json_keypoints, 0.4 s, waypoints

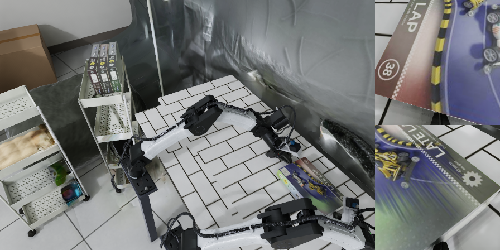R 525 -349 23, 57 65 -50, 75 -66 -1, 0. L 553 -103 25, 27 -76 -60, -96 -20 -18, 0. Camera -142 -441 930, 36 59 -72, 85 -52 0
{"right": {"points": [456.1, -427.8, 82.4, 517.2, -342.8, 22.9, 532.2, -356.0, 22.7]}, "left": {"points": [520.7, -12.2, 96.7, 543.6, -104.8, 23.3, 562.9, -100.7, 26.9]}}

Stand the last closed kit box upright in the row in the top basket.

{"right": {"points": [456.4, -412.9, 111.1, 514.5, -323.8, 54.6, 529.6, -336.9, 53.1]}, "left": {"points": [513.3, -18.5, 122.2, 532.2, -115.1, 52.8, 551.7, -111.5, 56.1]}}
